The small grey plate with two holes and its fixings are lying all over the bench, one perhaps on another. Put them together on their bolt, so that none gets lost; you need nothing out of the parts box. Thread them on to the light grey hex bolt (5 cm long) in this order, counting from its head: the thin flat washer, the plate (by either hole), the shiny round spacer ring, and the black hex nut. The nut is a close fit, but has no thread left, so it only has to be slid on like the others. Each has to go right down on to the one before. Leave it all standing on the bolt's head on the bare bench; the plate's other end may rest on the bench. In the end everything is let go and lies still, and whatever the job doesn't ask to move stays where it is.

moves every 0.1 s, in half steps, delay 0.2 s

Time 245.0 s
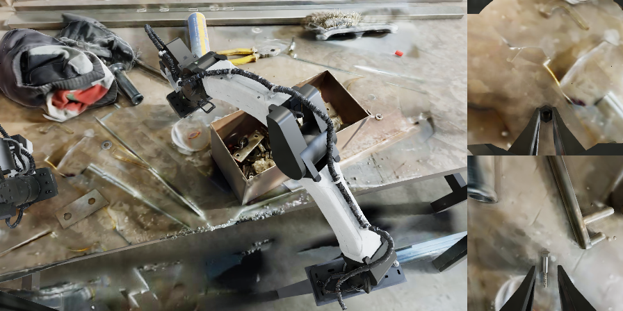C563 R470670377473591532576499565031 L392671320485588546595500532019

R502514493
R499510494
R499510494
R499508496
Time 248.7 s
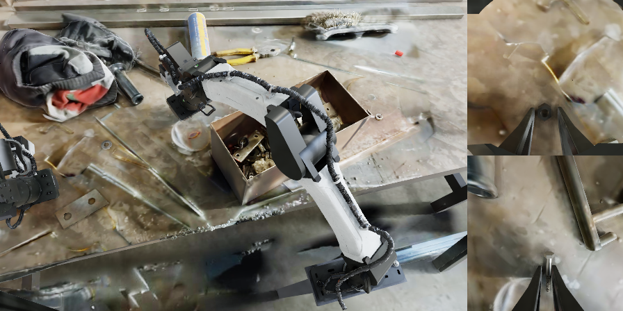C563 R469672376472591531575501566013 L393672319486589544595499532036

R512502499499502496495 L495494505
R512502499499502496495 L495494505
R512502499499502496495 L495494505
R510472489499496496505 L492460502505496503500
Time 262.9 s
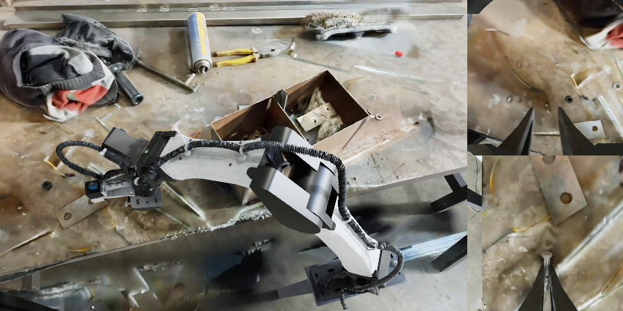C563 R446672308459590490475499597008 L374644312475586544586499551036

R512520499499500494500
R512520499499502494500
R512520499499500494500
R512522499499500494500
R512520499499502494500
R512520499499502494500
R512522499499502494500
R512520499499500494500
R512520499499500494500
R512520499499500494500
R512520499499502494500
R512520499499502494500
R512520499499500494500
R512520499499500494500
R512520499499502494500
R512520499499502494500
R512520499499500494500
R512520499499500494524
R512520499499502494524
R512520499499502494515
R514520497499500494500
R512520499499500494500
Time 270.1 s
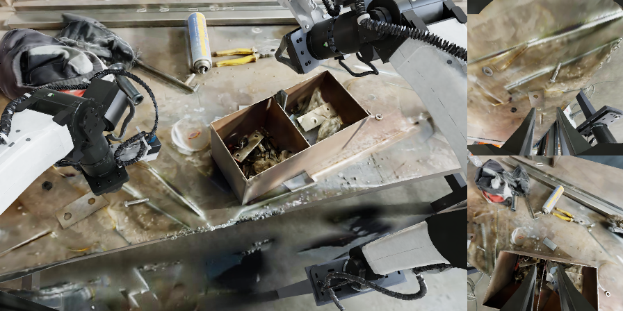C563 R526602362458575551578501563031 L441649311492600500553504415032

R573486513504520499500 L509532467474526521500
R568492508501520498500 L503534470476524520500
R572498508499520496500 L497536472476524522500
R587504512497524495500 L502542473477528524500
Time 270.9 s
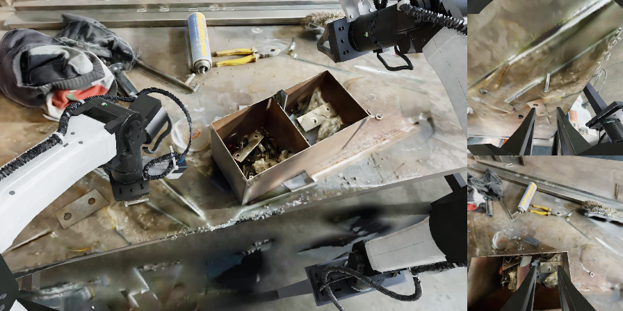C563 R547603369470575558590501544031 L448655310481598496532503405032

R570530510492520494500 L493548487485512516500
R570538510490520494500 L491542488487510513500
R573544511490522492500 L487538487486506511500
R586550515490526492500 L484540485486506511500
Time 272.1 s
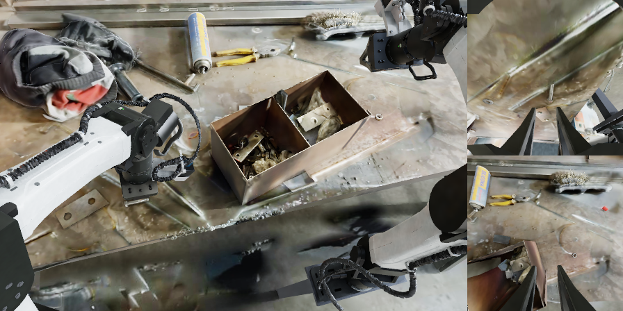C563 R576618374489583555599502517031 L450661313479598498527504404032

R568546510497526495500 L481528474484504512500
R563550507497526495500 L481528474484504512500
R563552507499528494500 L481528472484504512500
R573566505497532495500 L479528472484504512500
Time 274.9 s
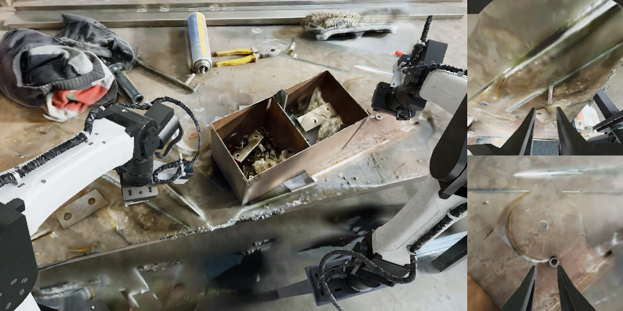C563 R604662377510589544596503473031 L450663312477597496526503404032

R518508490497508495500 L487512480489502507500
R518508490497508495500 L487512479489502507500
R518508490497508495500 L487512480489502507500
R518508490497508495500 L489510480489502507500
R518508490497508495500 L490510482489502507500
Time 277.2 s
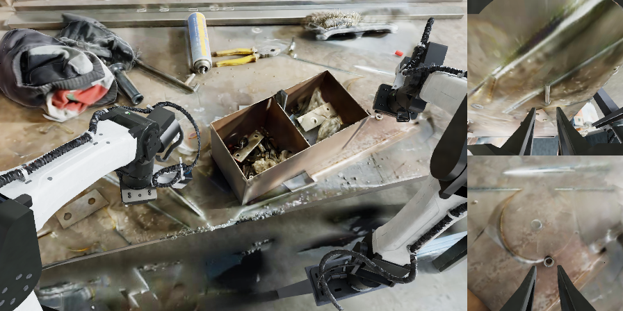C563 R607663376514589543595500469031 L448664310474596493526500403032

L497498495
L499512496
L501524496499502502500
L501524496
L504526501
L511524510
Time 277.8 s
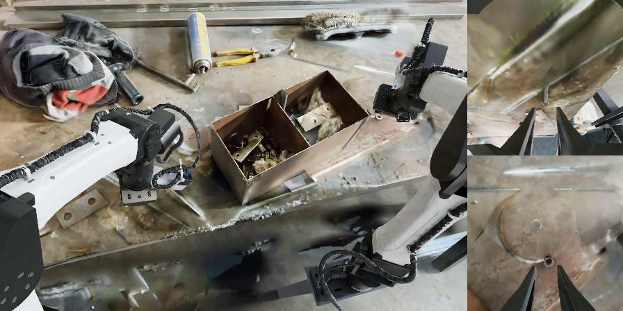C563 R607664376514589543595500469031 L448666309473596491525498403032

L511524514507502496500
L509524512505502497500
L509524512505502497500
L510520514507502496500
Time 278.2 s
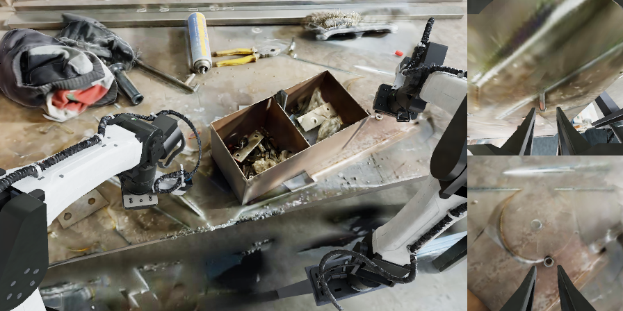C563 R607664376514589543595500469031 L448669308472595489525496403032

L509518512507502496500
L509518512507502496500
L509516512505500497500
L509514512505500497500
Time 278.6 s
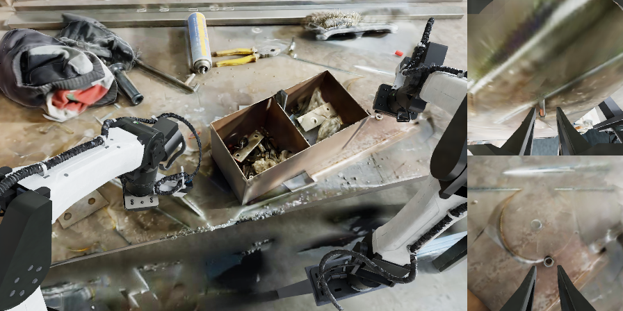C563 R607664376514589543595500469031 L448671308472595489524496403032

L509512512505500497500
L509508512507500496500
L509506512507500496500
L509506512507500496500
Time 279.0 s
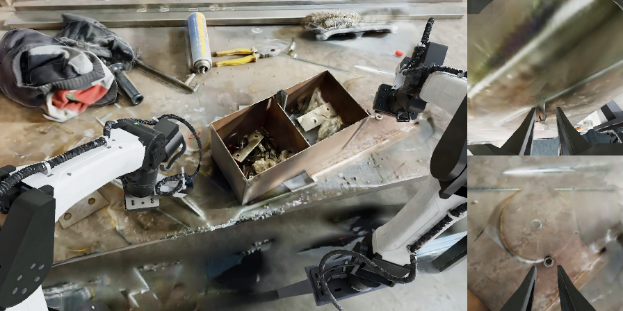C563 R607664376514589543595500469031 L448672308471595489524496403032

L509506512507500496500
L509508512507500496500
L509506512507500496500
L509506512507500496500
L509506512505500497500
L509506512505500497500
L509506512507500496500
L509506512507500496500
L509506512507500496500
L509506512505500497500
L509506512505500495500
L509506512505500495500
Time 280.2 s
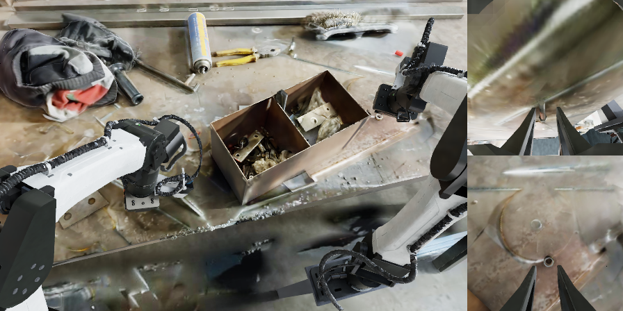C563 R607664376514589543595500469031 L448672308471595490524497403031

L509506512505500495500
L509506512505500495500
L509506512505500495500
L509506510505500495500
L506506509505500497500
L506504509
L506502509
L506502509503500497495
L506502509503500497495
L506502507503500495490
L505502505503498495490
L507502502501498496490
L508502500499498496491
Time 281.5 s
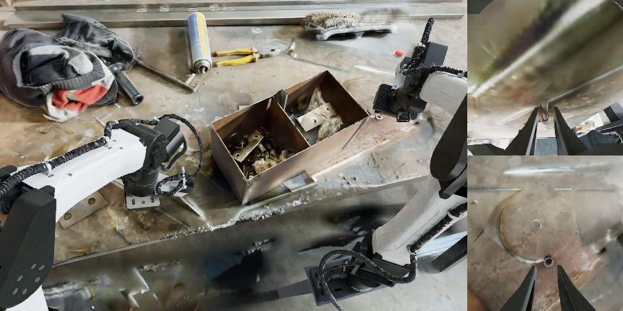C563 R607664376514589543595500469031 L448673309470595492523499403021

L506502499499498496492
L506502499499498496494
L504502501501498496495
L504502501501498496495
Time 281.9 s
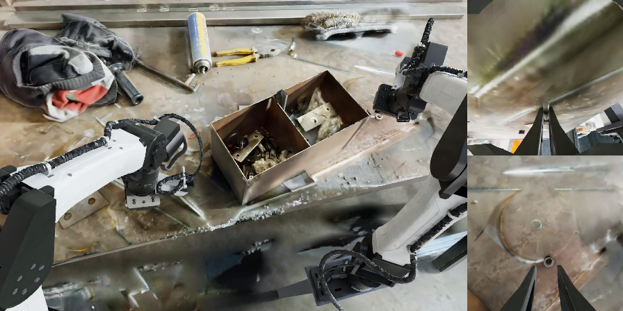C563 R607664376514589543595500469031 L448673309471595492523499403008

L504502499500498498495
L504500499500498498505
L504472499501498494500
L504444501502496491500
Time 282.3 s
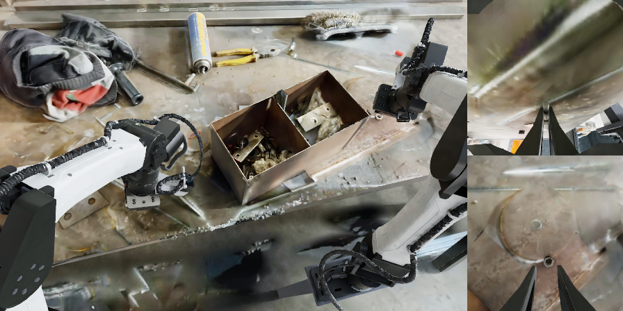C563 R607664376514589543595500469031 L448673309471595492523499403008

L507428502504494483500
L509412504508492471500
L502412501510486463500
L498420500512484456500
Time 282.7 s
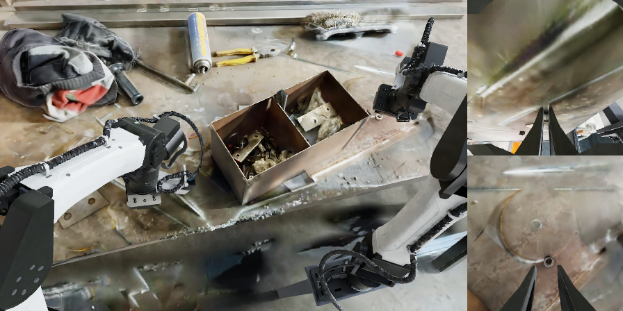C563 R607664376514589543595500469031 L450671310475596493524499403008

L500436500511484452500
L506452499513484450500
L512458505516486447500
L515458513520486446500
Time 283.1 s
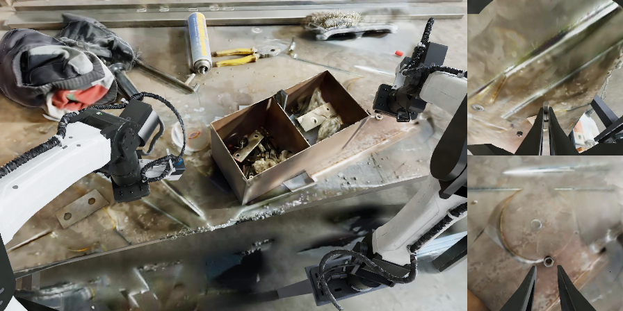C563 R607664376514589543595500469031 L448663312494600498532500405008

L517454521524486445500
L519450526528484444500
L519450528530486444500
L520450530532486443500
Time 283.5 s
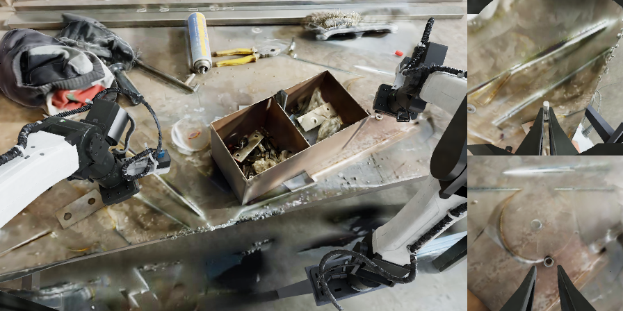C563 R607664376514589543595500469031 L447661312516599504540497409008

L520448534534486445500
L521446536536484444500
L522444540538484446500
L521442544538482446500
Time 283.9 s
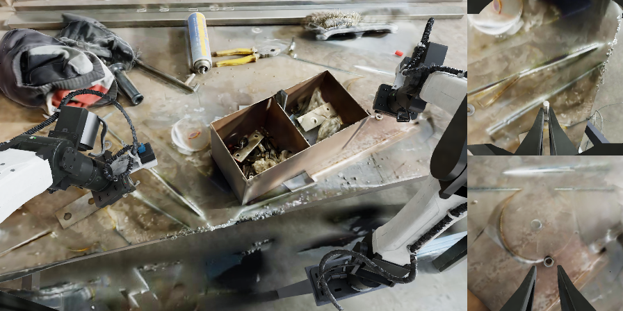C563 R607664376514589543595500469031 L447661314536592516547496412008

L519440547540482445500
L516436550542482445500
L514434550545484446500
L515432554549484445500
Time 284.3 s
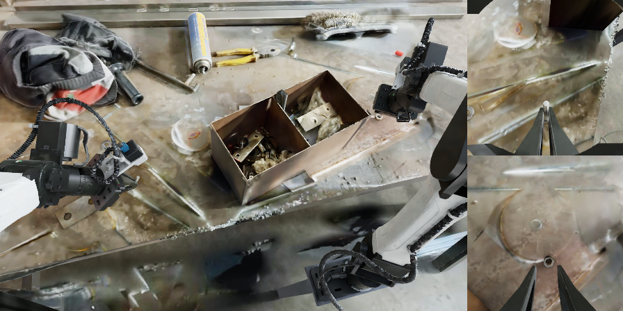C563 R607664376514589543595500469031 L448661317552580530555496416008

L513430556551484447500
L511428555553484448500
L508430558554484450500
L507438554554486452500
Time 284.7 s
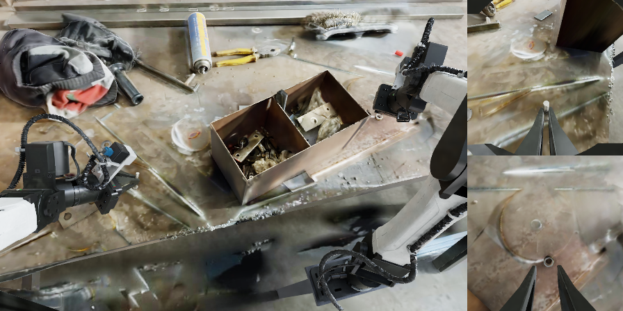C563 R607664376514589543595500469031 L449661320563562546562495422008

L505450546546490460500
L503448540540494470500
L501440539538496479500
L499444531535498483500
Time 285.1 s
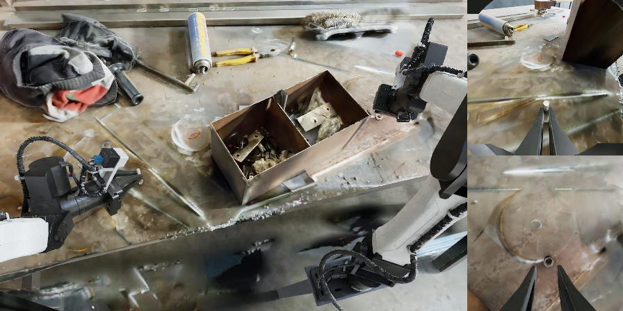C563 R607664376514589543595500469031 L449663323568543560568493427008

L499458521526498488500
L499470515520500489500
L499472513517500492500
L499472513515502492500
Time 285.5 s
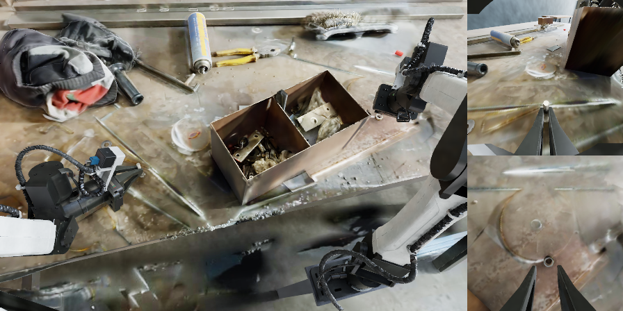C563 R607664376514589543595500469031 L450662326568533565570496428008

L498470511513502493500
L498468509511502493500
L498470509509502494500
L498470509509502494500
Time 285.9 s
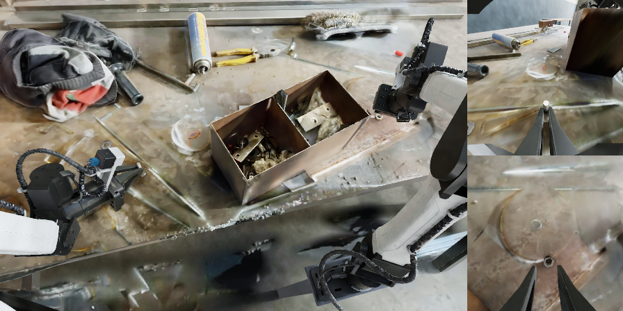C563 R607664376514589543595500469031 L450662327569531566570497428008

L500470508509502494500
L498470509509502494500
L498470509509502496500
L498470509509502496500
L498470509509502496500
L498470509509502496500
L498470509509502496500
L498472509509500496500
L500472508509500496500
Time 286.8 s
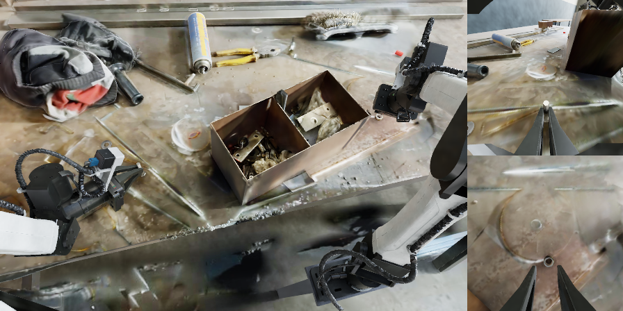C563 R607664376514589543595500469031 L450662327569530566569497428008

L500476508508500498500
L499480506508500498500
L499482506506500499500
L499482506506500499500
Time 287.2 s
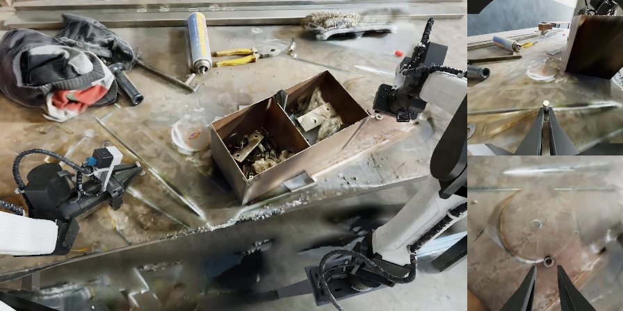C563 R607664376514589543595500469031 L449661327570529566569497428008

L499484506
L499484506
L499484506
L499484506
L499484506
L499484506
L499486506
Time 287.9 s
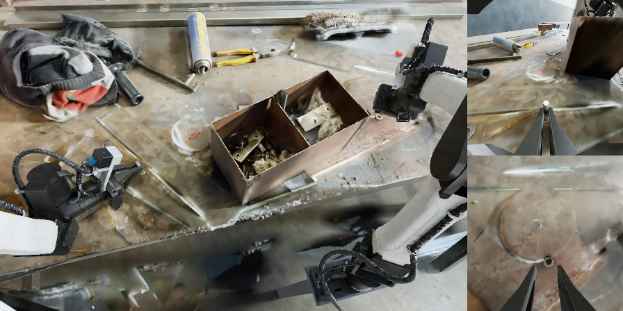C563 R607664376514589543595500469031 L450660327570528566569497428008

L499488506
L499490504
L499490504
L499490504
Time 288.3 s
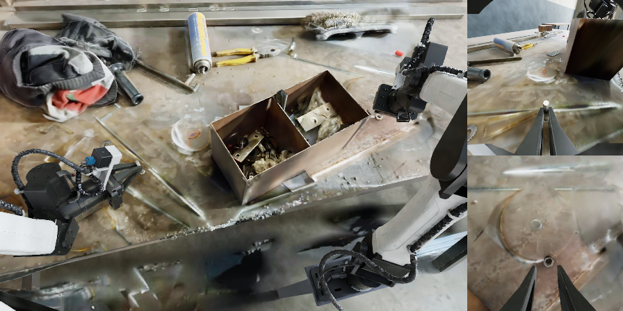C563 R607664376514589543595500469031 L450660327570527566569497428008

L499496504
L499502504
L499504504
L499514504
L499524502
L498528500
L500530500
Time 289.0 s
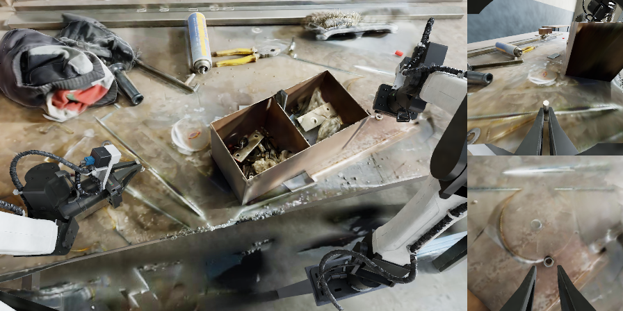C563 R607664376514589543595500469031 L450659328570525567569500428008

L500528500
L500528500
L500530498
L500530498
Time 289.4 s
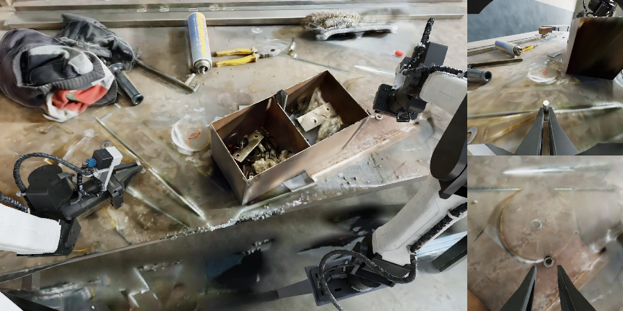C563 R607664376514589543595500469031 L450661328570525567569500428008

L500526498
L500528498
L500528498
L500530498
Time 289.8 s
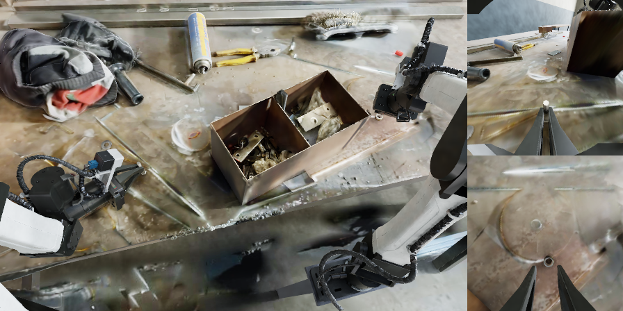C563 R607664376514589543595500469031 L450663328570525567569500428008

L500530498
L500524498
L500522498
L500520498
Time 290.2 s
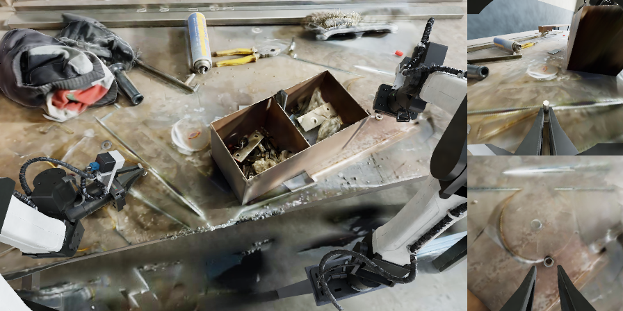C563 R607664376514589543595500469031 L450665328570525567569500428008

L500518498
L500518498
L500520498
L500520498
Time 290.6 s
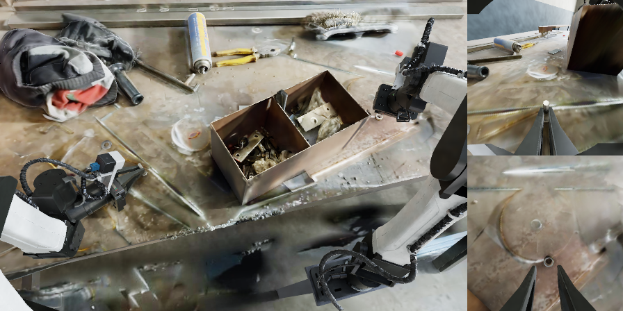C563 R607664376514589543595500469031 L450665328570525567569500428008

L500520498
L500520498
L500520498
L500516498
L500514498
L499514496494498499500
L499516496494498499500
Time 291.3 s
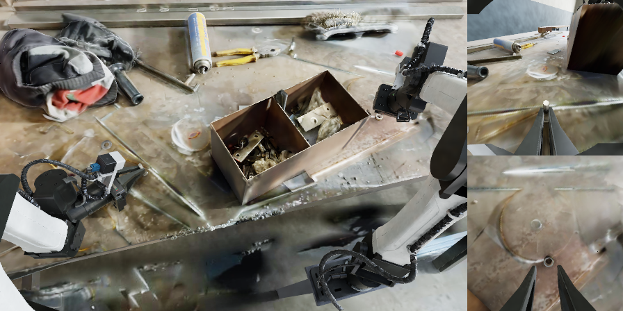C563 R607664376514589543595500469031 L450666328570524567569501427008

L499516496494498501500
L499514496492498502500
L499516496492498502500
L499516496492498502500
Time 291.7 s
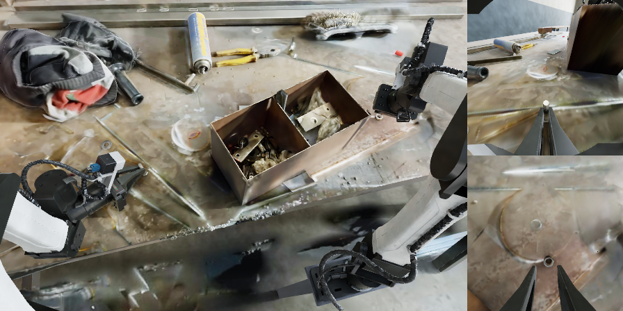C563 R607664376514589543595500469031 L450666328570524567569501427008

L499516496492498502500
L499516496492498502500
L499516496492498502500
L499514496492498502500
L499514496492498500500
L499514496492498500500
L499514496492498500500
L499514496492498502500
L499514496492498502500
L499514496492498502523
L499514496492498500523
L499512496494498501515
L500504498
